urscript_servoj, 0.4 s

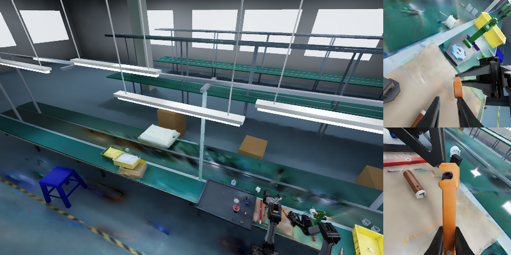R joints 17 105 34 44 -22 -32, 388 -8 66, 67 60 -43, 74 -60 31, 15. L joints 2 114 80 -39 58 35, 414 79 119, 18 -84 -52, -72 -47 51, 25. Camera -861 589 1754, 80 25 -54, 30 -95 0
servoj([0.2983, 1.8280, 0.5906, 0.7624, -0.3826, -0.5627]) # right
rq_move(212) # right
servoj([0.0427, 1.9973, 1.3918, -0.6786, 1.0170, 0.6033]) # left
rq_move(186) # left

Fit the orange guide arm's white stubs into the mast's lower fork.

servoj([0.2921, 1.8218, 0.5899, 0.8310, -0.3815, -0.5495]) # right
rq_move(255) # right
servoj([0.0301, 1.9442, 1.3495, -0.6468, 1.0664, 0.5231]) # left
rq_move(188) # left
